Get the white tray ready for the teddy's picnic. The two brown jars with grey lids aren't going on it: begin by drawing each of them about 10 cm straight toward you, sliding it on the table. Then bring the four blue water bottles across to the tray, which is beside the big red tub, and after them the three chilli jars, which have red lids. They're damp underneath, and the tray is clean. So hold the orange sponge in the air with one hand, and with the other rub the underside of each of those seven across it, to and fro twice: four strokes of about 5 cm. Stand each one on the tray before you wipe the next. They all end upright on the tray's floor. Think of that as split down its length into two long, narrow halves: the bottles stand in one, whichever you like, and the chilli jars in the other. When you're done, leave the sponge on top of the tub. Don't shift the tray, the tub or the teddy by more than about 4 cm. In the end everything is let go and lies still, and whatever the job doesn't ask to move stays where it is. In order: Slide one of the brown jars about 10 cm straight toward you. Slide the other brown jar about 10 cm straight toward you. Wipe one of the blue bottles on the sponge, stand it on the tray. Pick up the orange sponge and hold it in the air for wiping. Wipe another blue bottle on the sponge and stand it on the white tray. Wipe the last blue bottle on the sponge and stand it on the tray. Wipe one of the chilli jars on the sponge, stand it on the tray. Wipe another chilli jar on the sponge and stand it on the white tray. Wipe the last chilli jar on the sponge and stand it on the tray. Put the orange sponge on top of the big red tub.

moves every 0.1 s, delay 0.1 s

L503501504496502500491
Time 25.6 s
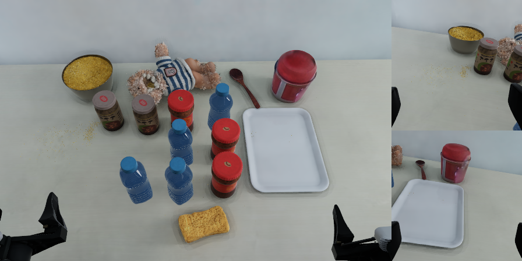C557 R577625292500525597599485504100 L424622292482521596597490521100

L505501507492504500491
L509501514487506501495
L513498519484509502500
L512497518487508502500
L509496516491506502500
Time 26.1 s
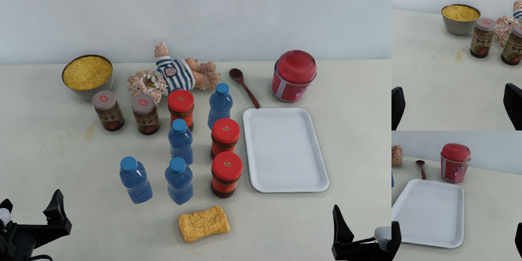C557 R577625292500525597599485504100 L426625296488538592598493516091

L512498522487508503500
L517500530481511503500
L525501543475515505500
L531505551471517505500
L536508559470518506500
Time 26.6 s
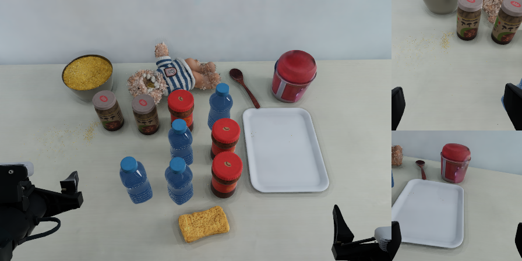C557 R577625292500525597599485504100 L432625308498561579600500503091

L539510564470519506500
L540512567472519507500
L541514567474520507500
L541511566479521506500
L540511564482521504500
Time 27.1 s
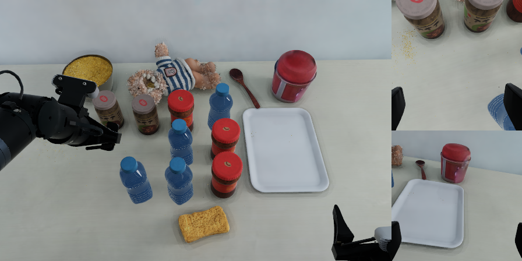C557 R577625292500525597599485504100 L447629337508588547597505475091

L538511559487520502500
L536511555491519500500
L528513540495515499500
L521515526497511499500
L513511511498506499500
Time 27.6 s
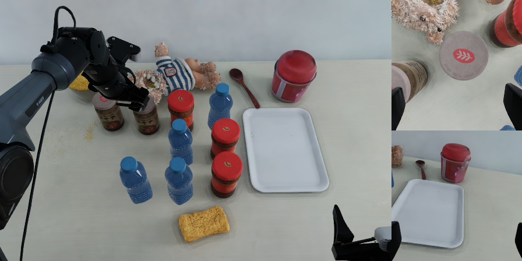C557 R577625292500525597599485504100 L460635361515594531587502451091

L508505504499503499500
L506501500
L505499499
L505499499
L505499499
L504499499
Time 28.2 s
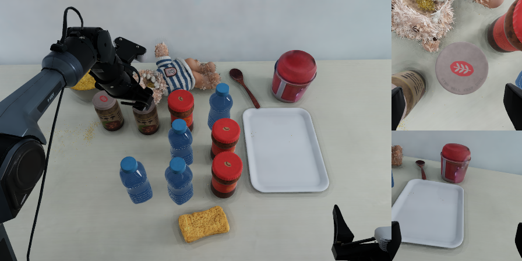C557 R577625292500525597599485504100 L462637363517594530586501449091

L502500499
hold
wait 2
L502509502
L505518505
L507527509
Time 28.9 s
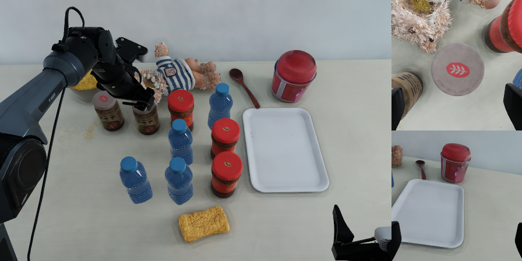C557 R577625292500525597599485504100 L463638363517594529585501448091

L509533512
L507529510
L505523508
L502512505
L501505504
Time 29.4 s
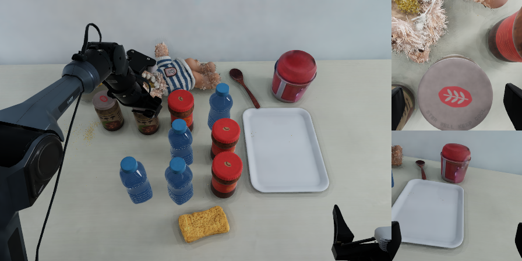C557 R577625292500525597599485504100 L465649366517594528585500447091

L500502503
L500501502
L500501502
L500501502
hold
hold
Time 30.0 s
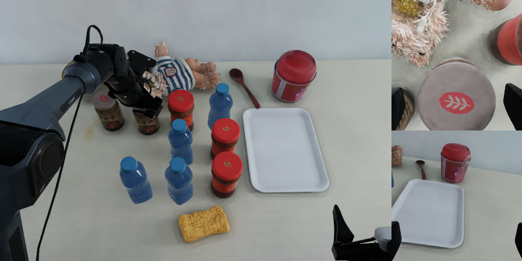C557 R577625292500525597599485504100 L466650367517594529585501447091

hold
hold
hold
hold
L500500500499500500460
L500500500499500500460
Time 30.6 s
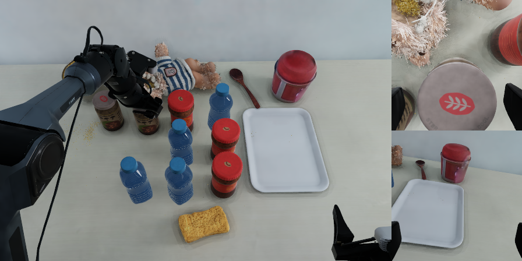C557 R577625292500525597599485504100 L466650367517594530585501448084

L500499500499500500460
L499499500500500500460
L500499500500500500460
L499499500500500500460
L499500491
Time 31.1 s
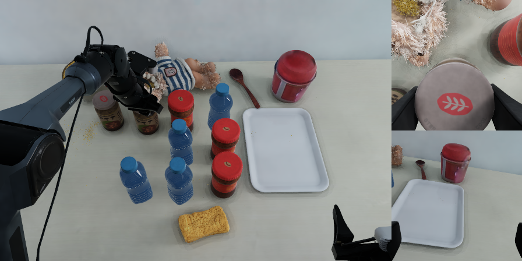C557 R577625292500525597599485504100 L466650366517594529585501448061

L500501481
L500502466
L501502456
L502503451499500500490
L502503450
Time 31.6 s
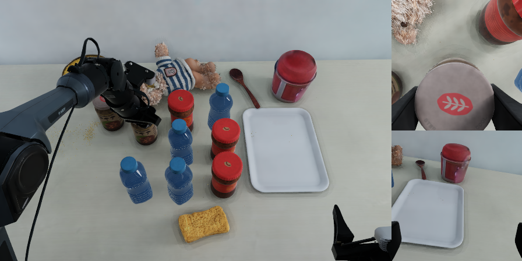C557 R577625292500525597599485504100 L465650356517594529585501448061

L502503459
L501503467
L501502481
L500501490
L500501495
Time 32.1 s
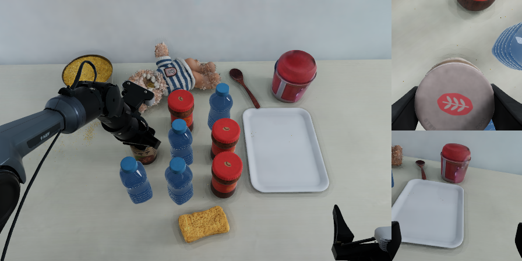C557 R577625292500525597599485504100 L466650342518594529585500448061

L500501497
L499501497
L500501497
L500501497
L500501498
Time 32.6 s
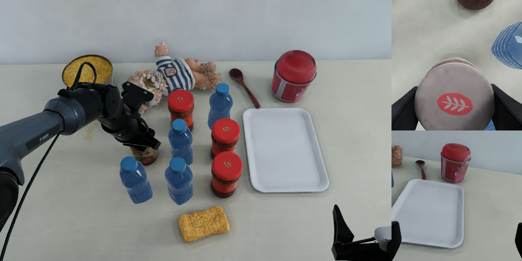C557 R577625292500525597599485504100 L466650342518594529585500448061

hold
hold
hold
L499501499499500500530
L499500499499500500530
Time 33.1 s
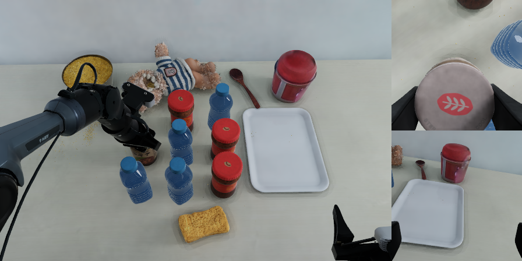C557 R577625292500525597599485504100 L466650342518594529585500448063

L498490499499499499524
L497479499499498498506
L492471503499492495500
L489466509500487492500
L479469518502485493500
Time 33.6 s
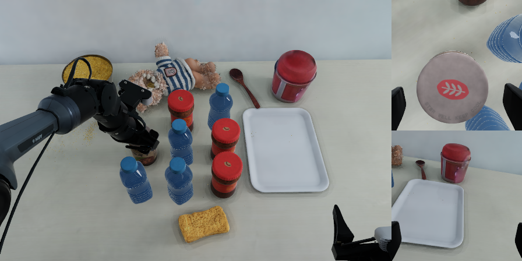C557 R577625292500525597599485504100 L465646340518594527587497451090

L471474525504485496500
L457478536508485498500
L447480545510484500500
L445485547511485501500
L449490546511487502500
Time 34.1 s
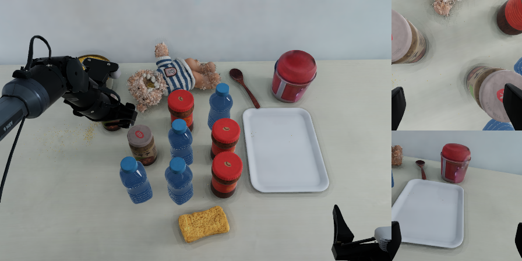C557 R577625292500525597599485504100 L450637351515592537596496471090

L465498537509491502500
L478504529507495501500
L489503519505497501500
L495499513503499501500
L497496510503500500500
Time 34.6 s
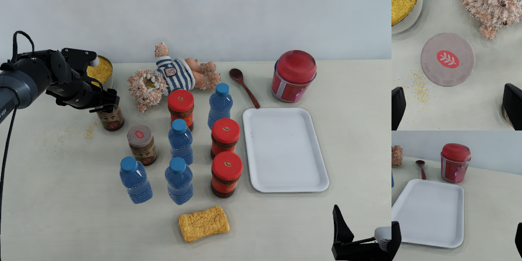C557 R577625292500525597599485504100 L439639361509589545598499481090

L496495509503500500500
L496496507
L497496507
L498496506
L498497504
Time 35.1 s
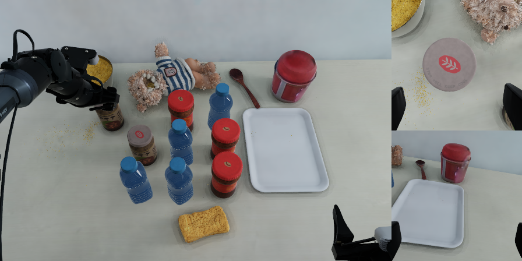C557 R577625292500525597599485504100 L439638363509588546598499481090

L499499502
hold
hold
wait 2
L501508505
L502516509
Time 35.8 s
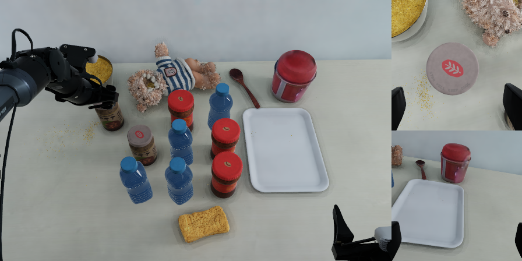C557 R577625292500525597599485504100 L438638364509588547598500481090

L503524514
L503529517
L503524515
L503518512
L503508507
